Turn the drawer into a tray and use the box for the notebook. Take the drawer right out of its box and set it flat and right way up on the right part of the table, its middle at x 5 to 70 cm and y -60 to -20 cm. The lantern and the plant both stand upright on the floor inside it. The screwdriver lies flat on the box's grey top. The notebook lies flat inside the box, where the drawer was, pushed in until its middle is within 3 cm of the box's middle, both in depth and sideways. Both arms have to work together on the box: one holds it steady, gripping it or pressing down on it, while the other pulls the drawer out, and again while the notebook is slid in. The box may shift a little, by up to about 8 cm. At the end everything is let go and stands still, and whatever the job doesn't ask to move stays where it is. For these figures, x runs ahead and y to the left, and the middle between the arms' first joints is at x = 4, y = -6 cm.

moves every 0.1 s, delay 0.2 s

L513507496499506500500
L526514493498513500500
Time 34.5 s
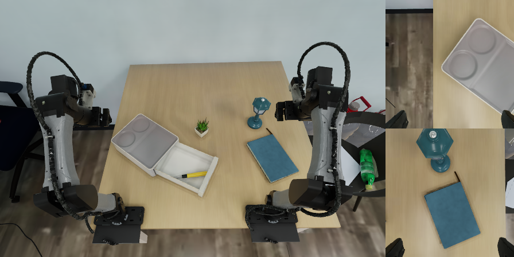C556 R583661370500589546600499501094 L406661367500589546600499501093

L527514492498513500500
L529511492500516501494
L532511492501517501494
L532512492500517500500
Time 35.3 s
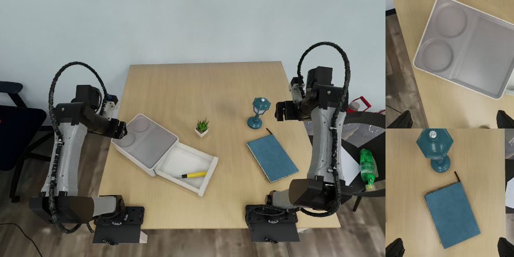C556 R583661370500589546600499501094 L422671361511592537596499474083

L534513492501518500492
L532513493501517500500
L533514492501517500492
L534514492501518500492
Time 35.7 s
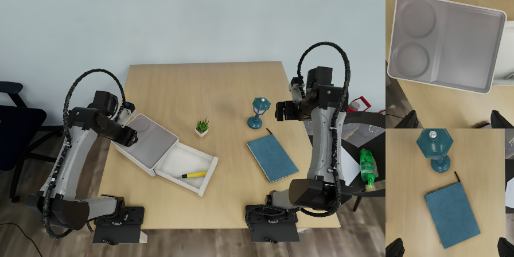C556 R583661370500589546600499501094 L433677357517593531589499455073

L532513493500516500500
L532513493500516501492
L534515493500517501492
L531516493500516501500
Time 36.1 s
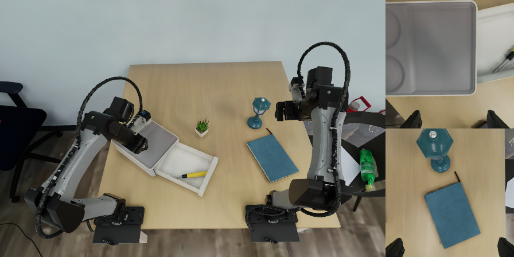C556 R583661370500589546600499501094 L444682353521594526579499439064

L532519493499516502492
L533519494499517502492
L532517495500516502500
L532519494500517502500
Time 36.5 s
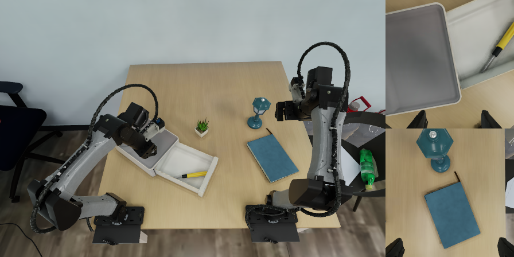C556 R583661370500589546600499501094 L454687350524595520567499425053

L534519493500518502500
L531517494500516502500
L532519494500517502500
L533520493500517502500
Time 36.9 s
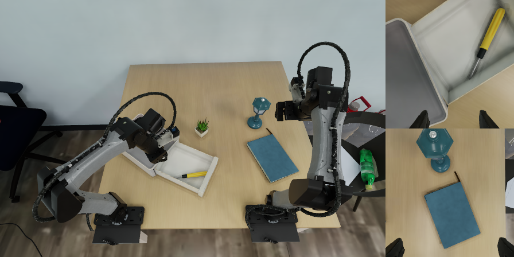C556 R583661370500589546600499501094 L465693346525596514551499414051

L531519493500517502500
L532522493500517502500
L530521494500516502500
L529520493500515502500
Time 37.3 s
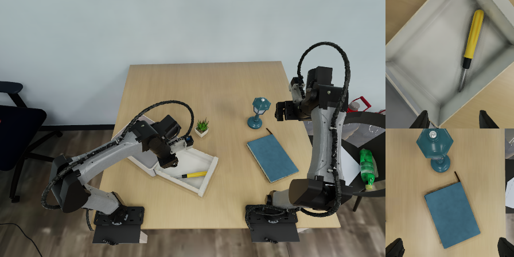C556 R583661370500589546600499501094 L475699343524597508535499406051

L524517495500512501500
L519514498501509500500
L515512500501507499500
L513512499501505500500
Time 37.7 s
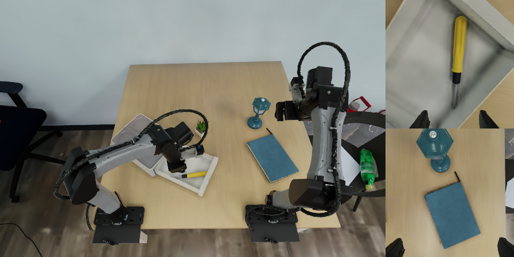C556 R583661370500589546600499501094 L483706340522597504522499402051

L510512498500504500500
L507512497500504501500
L505512498500503501500
L505511498499503501500
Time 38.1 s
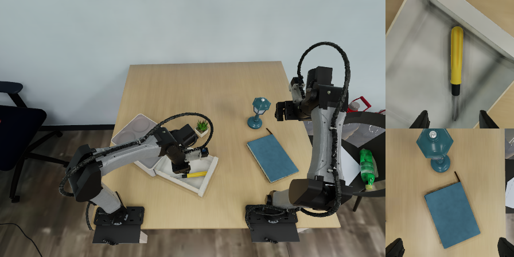C556 R583661370500589546600499501094 L487708340524597504517500402051

L505512497499503501500
L504510497499503501500
L503508497499503501500
L502506497
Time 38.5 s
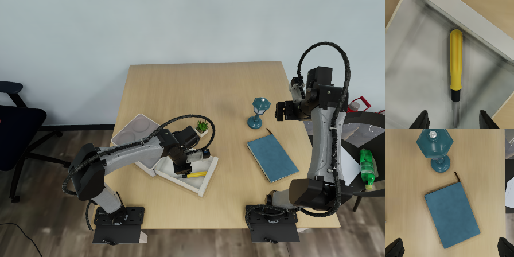C556 R583661370500589546600499501094 L488711340524597504516500401051

L501505497
L500504497
L500504496
L500504496
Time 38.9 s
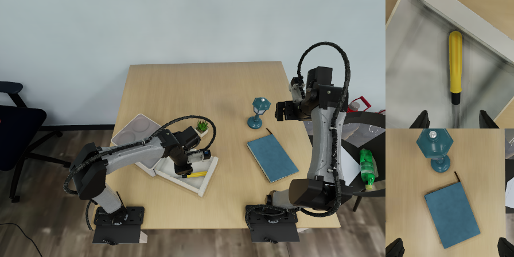C556 R583661370500589546600499501094 L489711340524597504515500401051

L500504497
L500503498
L500502498
hold
hold
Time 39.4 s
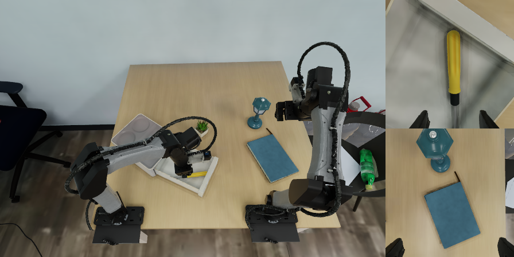C556 R583661370500589546600499501094 L489712340523597503513500401051

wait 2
L505511500
L510523501
L513534502
L514537503
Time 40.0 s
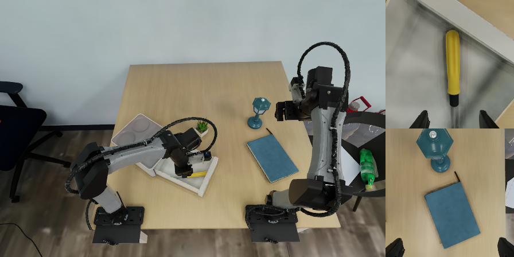C556 R583661370500589546600499501094 L489714339522597503513500401051

L515533505
L516529507502498497500
L514517507503498496500
L510508507502498497500
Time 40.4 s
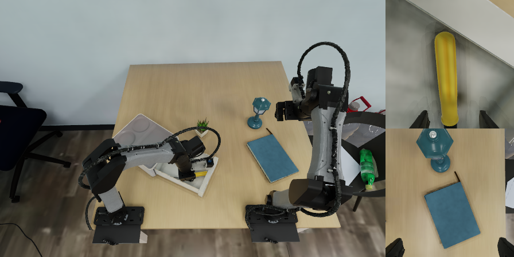C556 R583661370500589546600499501094 L491727338520598500511498401051

L506501505502498498500
L503499504
L502499503
L502500503
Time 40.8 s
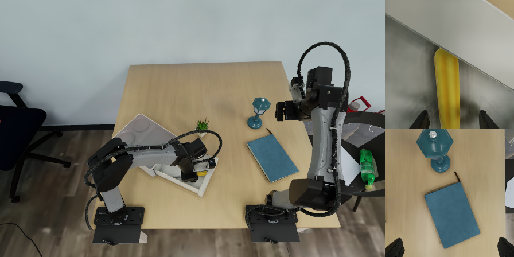C556 R583661370500589546600499501094 L494730339522598502511499401051

L501500502501498500460
L501500502501499500460
L501499502501499500470
L500499502501499500482
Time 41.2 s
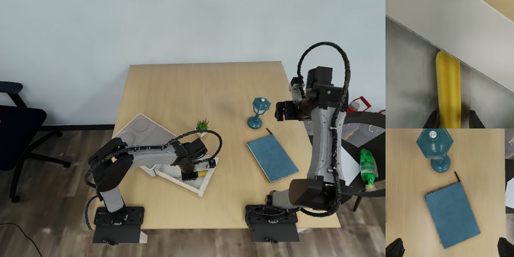C556 R583661370500589546600499501094 L494730340522597502512499401025

L500499502501500500483
L500499501500500500483
hold
hold
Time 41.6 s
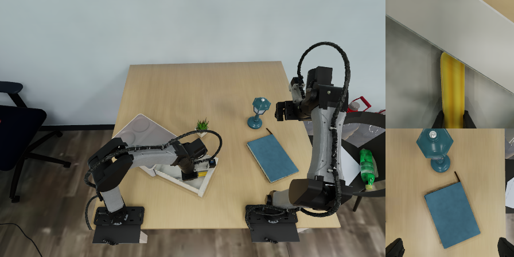C556 R583661370500589546600499501094 L494730340522597502513499401019

L500493502
L499487502
L497473504
L494460506
L492455505
L489450506
L486448504500500499490
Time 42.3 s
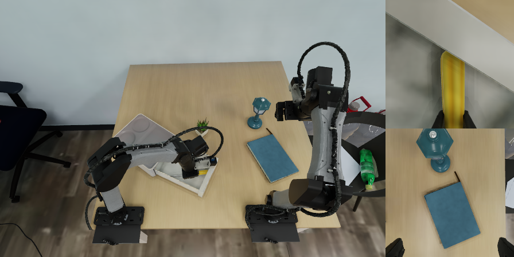C556 R583661370500589546600499501094 L495725341522598502513499401019

L484450502
L477453504499497501490
L470456506499496501490
L465458508498494501490
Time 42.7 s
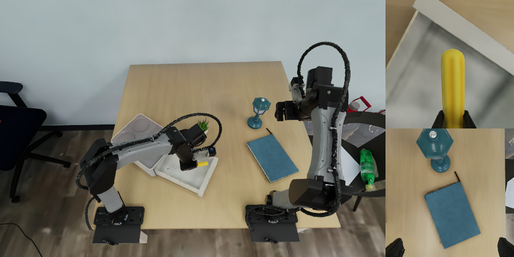C556 R583661370500589546600499501094 L493711344523597504515501401019

L471467504499496501490
L469477506499496500490
L464486509499496500490
L458489514499495499490
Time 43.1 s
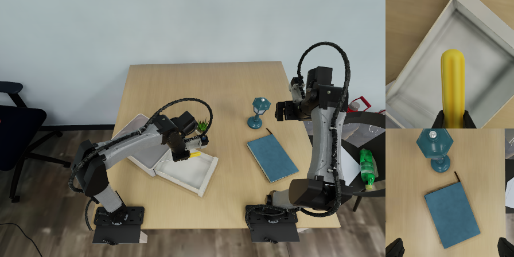C556 R583661370500589546600499501094 L486701349522597506523501403019

L467492509498496499490
L469496507
L470499508498501498490
L465501513498501498490
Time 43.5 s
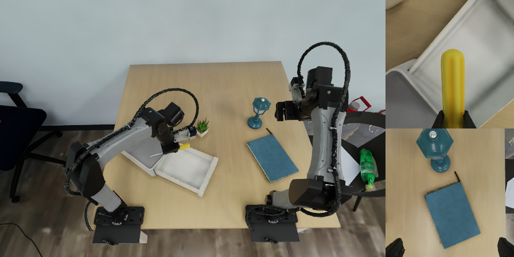C556 R583661370500589546600499501094 L475699357520598508531502405019

L471500510
L474497510499503498490
L474496512498504497490
L470495517498504497490
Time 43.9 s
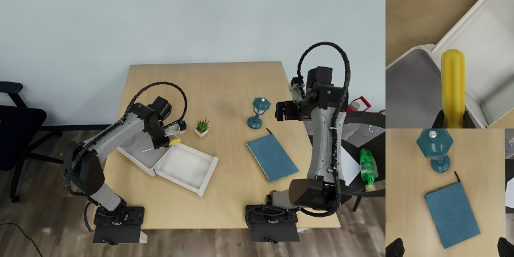C556 R583661370500589546600499501094 L465700364519598509535501406019

L476495515498503498490
R492506498501496500500 L483508511499505498490
R484511497501492500500 L487520508499506497490
R483510496502492500500 L492521505499505497490
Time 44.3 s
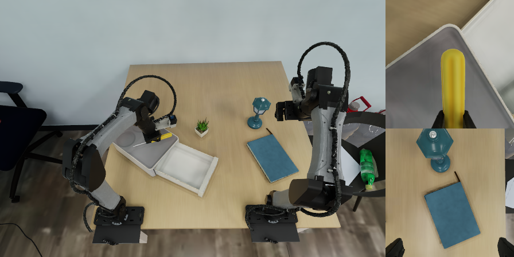C556 R583661370500589546600500501094 L455700371519598509536501407019

R476509496505489500493 L495523503498503497490
R470511495507486501493 L502521501500503497490
R464515494507483501500 L504521499500503496490
R462516495507482502489 L504516498500502497490
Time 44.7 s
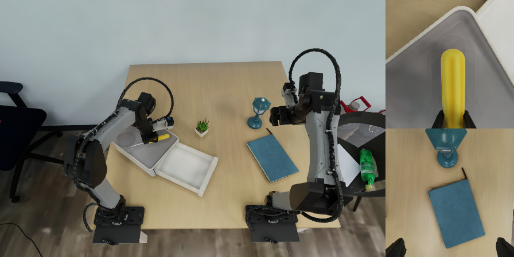C556 R578667368496590544600500509089 L452707373519598507534501406018

R461516498508481502489 L504509499500502496490
R462515498508482503494 L504504499500502496490
R461515498508482503488 L503502498499502497519
R461514498508482503488 L503502496498502497519
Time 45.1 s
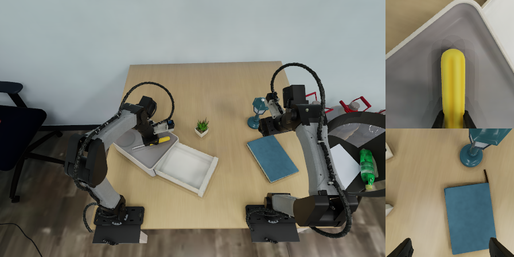C556 R566675365488589544596500527076 L452711373519598508533501406019

R461515498508482504494 L503502495498502497516
R461515498508482504489 L503502495498502497507
R460515498508481504489 L502502495498501498506
R460514498508481505495 L501502496
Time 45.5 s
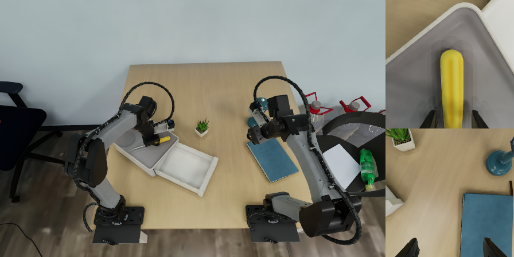C556 R555683363478587544590500544062 L453711373520598508532501405038

R460514498508482505489 L501493497
R460514497508482506489 L500485498
R459513497508482506494 L500478499
R459513497507481506500 L491473502500500500493
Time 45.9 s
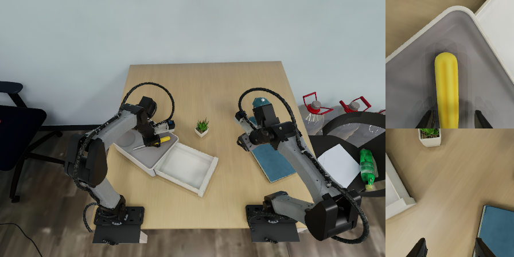C556 R543692361469586541580501560046 L453711373522597507532499405042

R458514498507481507500 L482472503501499500493
R458516498506481506500 L474475501
R458519497505482506500 L465481501500499501486
R457519498505482506500 L460484502501500500486
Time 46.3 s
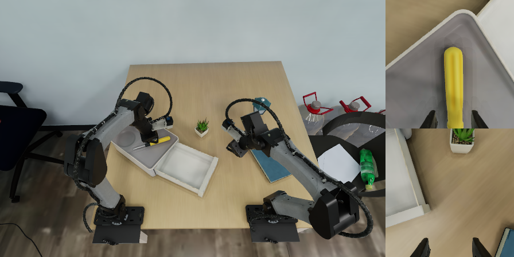C556 R532699359459583537568501573044 L451706374522597507532499405036

R457519498505482507500 L456486503501500500493
R466512500505486506500 L468487502
R469510502504489506500 L470490502502502500487
R471509503504491506500 L470494503502503500487
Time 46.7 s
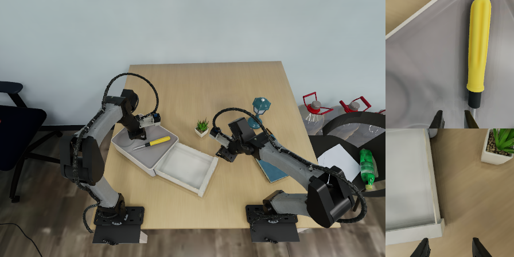C556 R521708358451582530554501584044 L437705376522597506536498407022

R472512502503491505500 L468496503501502500494
R476513501502492504500 L469497504
R482506501503494504500 L481497502
R488500501503496504500 L487499502500502500492
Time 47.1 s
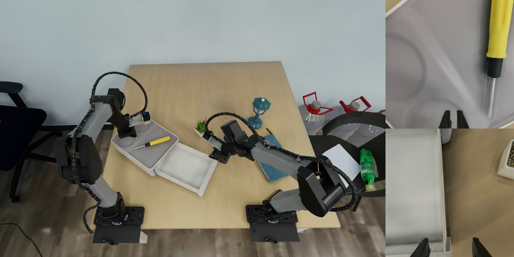C556 R514713359447580528548501588044 L427704378522597508536499407008

R492498499502497504500 L488500501500502500492
R493498499501497503500 L487501501
R494499497500497502500 L487501502
R495499497500497502500 L490500502
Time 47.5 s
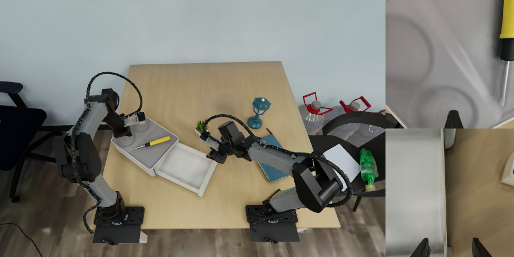C556 R511714360445579528546500589044 L422705379522597508535499406000

R496500497 L492500502
R497501498 L491500503
R499501499 L491500503501499500500
L493500503
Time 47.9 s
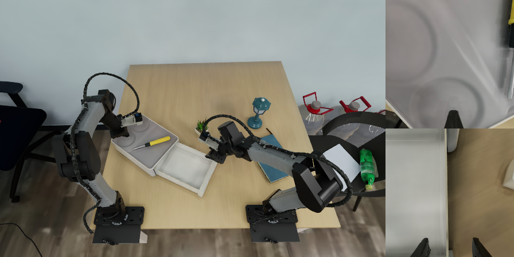C556 R510714359444578528544500590044 L419706379522597507535499406000

L496499503
L498499502
hold
hold
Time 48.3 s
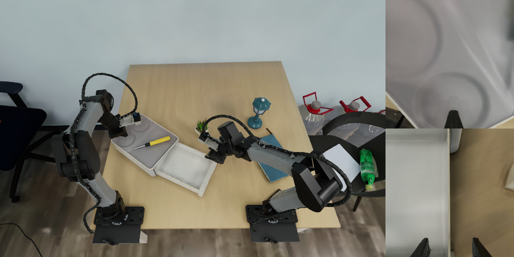C556 R510714359443578527543501590044 L417707380522597508535500406000

hold
hold
hold
hold
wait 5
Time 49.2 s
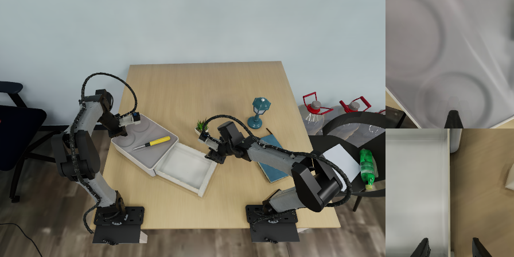C556 R510714359443578527543501590044 L417707380522597509535500406000

R493511502 L501507498
R485520503 L501515497
R478528507 L501520497
R474527510 L501524497
R478516513503502502500 L500521500
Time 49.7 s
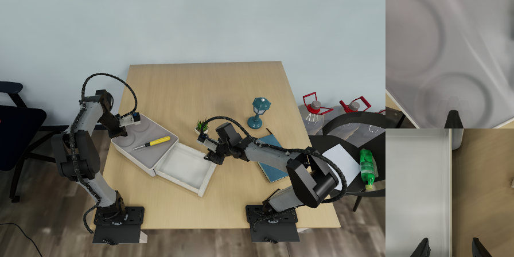C556 R508719359444579524542502591044 L417708380522597508535500406000

R483508513504503503500 L500518502
R491503509502503501460 L500513502
R496502506501503500460 L500509501
R498500504501502499479 L500507500
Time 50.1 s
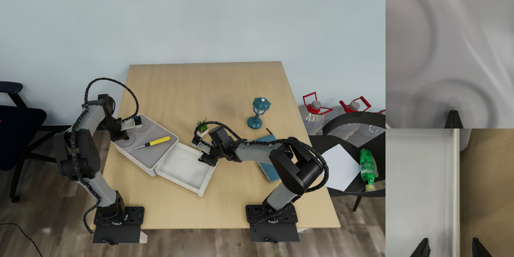C556 R502725361442578525541501591032 L417713379522597507535499406000

R498500503 L500507499
R498500502 L500507499
R498500502 L500507499
R498500502 L500507499
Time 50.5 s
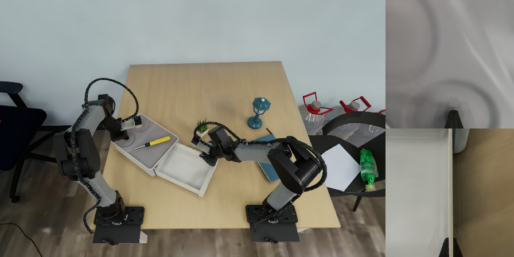C556 R502725362443578526542501591003 L417713379523597508535499406000

R499500502 L500507499
R499500502 L500507499
L500507499
R509499494 L500507499
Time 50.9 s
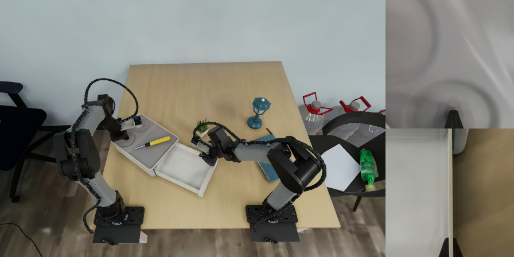C556 R501725362443578527543500590003 L417713379523597508536499407000

R518498488 L500507499
R527497481 L500507499
R533496477 L500507499
R532489479 L500507499
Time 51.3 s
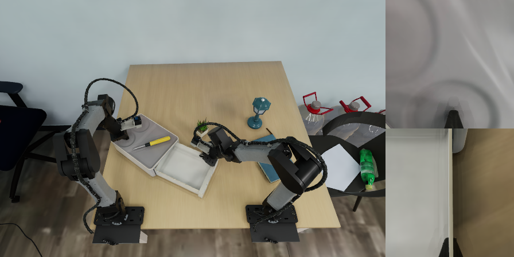C556 R503725361443578527543500590003 L417713379523597508536499407000

R529482482500500501498 L500507499
R521467490501502502498 L500507499
R514455497501504503498 L500507499
R511450501501506503498 L500507499
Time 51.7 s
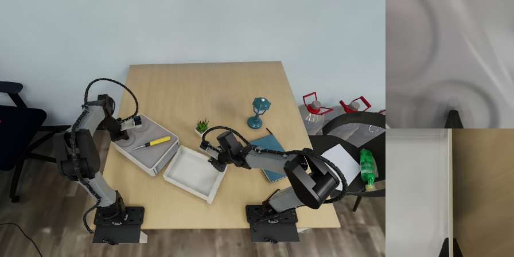C556 R512724354446580527545500589003 L417713379523597508536499407000

R506458504501506503498 L500507499
R505457508501508504498 L500507499
R505456510500510503498 L500507499
R505449514500512503498 L500507499
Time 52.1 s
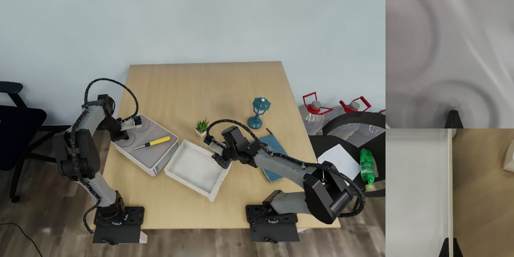C556 R515713354448580530550500587003 L417713379523597508536499407000

R503453513502510504498 L500507499
R504453515502512505498 L500507499
R506454516502513504498 L500507499
R506448520502515504498 L500507499
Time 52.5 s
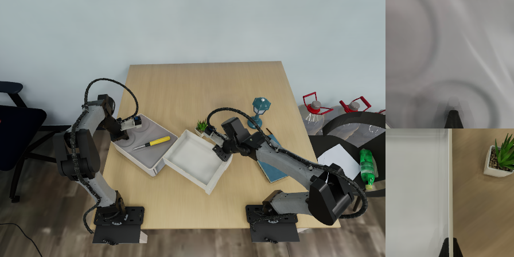C556 R516702358452581534558500581003 L417713379523597508536499407000

R504455518502512504498 L500507499
R504460520501513503498 L500507499
R507464521500515502498 L500507499
R507459526500517502498 L500507499
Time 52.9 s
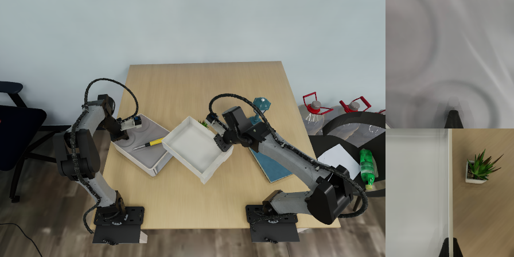C556 R517689363456579541568500573003 L417713379523597508536499407000

R506463521502514504498 L500507499
R506464524503515504498 L500507499
R508466526502517503498 L500507499
R508465531502518503498 L500507499
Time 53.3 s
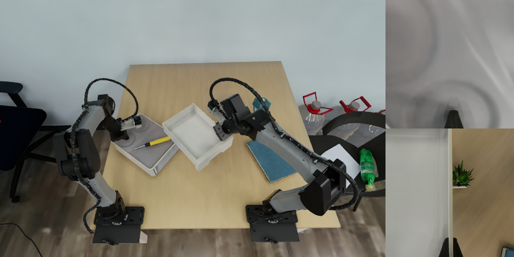C556 R518681370463580546578500563003 L417713379523597508536499407000

R510464537503520503498 L500507499
R512466539503521503498 L500507499
R512472536503519503498 L500507499
R514478537503520503498 L500502499
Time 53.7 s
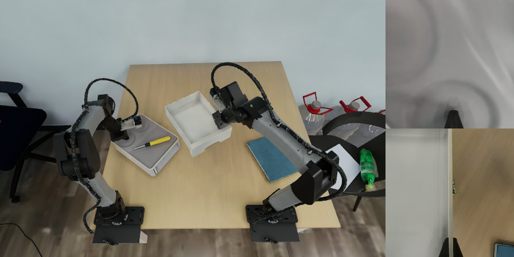C556 R519674380471581551587500549003 L417713379523597508536499407000

R516482539503521503498 L500497499
R515483536503519503498 L500495499
R516488538504520503498 L500483499
R518493538504521502498 L500471500
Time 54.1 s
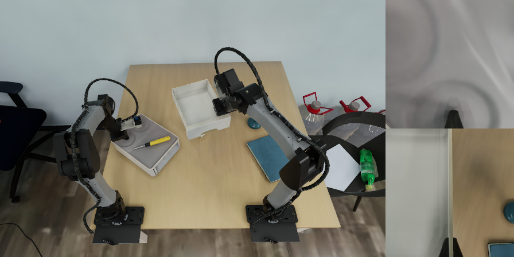C556 R522671391483582555595499531003 L417713379523597508536499407000

R517493534504519502498 L500467500501500501500
R519498535505520502498 L500463498502500501500
R521502535506520503498 L501462494502500501500
R520502533506519503498 L501461494
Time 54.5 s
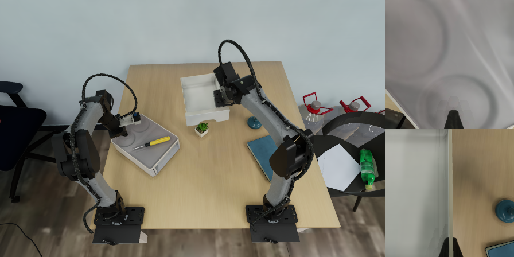C556 R527674402494583556599498513003 L416708381523597510536501407000

R519505534507520503498 L501463494503499501500
R519507535509520503498 L501468493
R519508534510520503498 L502473492
R521513532510520503498 L501479494
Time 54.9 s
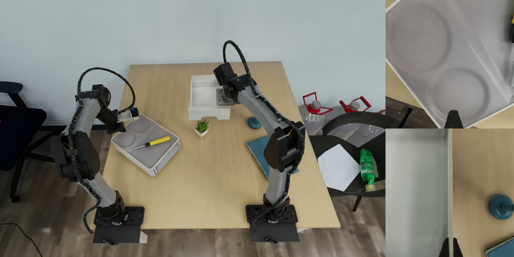C556 R533683408506585553600495495003 L416700381522597511536502407000

R522520529509520503498 L501483495
R523526526507519502498 L501486495
R518518522507515502498 L501486496
R517518521508514502498 L501486497503499501500
